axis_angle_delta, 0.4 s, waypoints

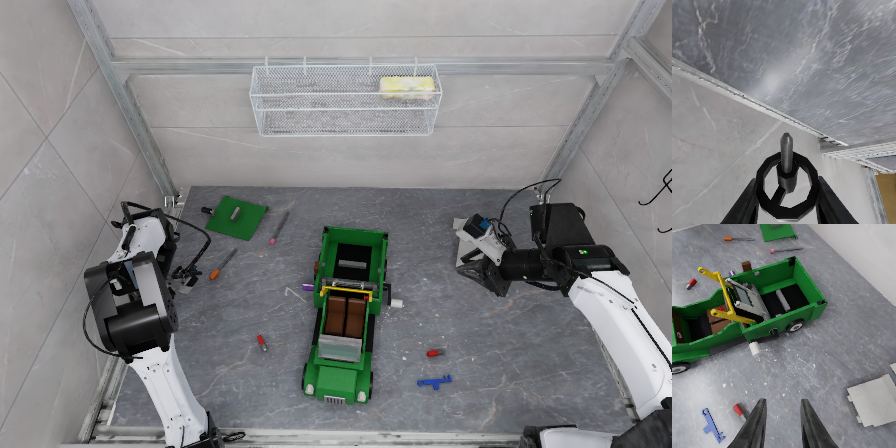R 315 -186 246, 43 62 -66, 84 -54 4, 26. L 294 506 89, -38 42 -82, -71 -70 -3, 41. Camera -111 65 899, 63 0 -78, 0 -100 0

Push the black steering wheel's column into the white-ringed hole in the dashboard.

right position: -2.6 11.1 7.4; rotation: 0.56 -0.53 0.63 27.4; gripper: 2.5
left position: 0.7 -9.3 4.3; rotation: -0.45 -0.80 -0.40 30.3; gripper: 0.0
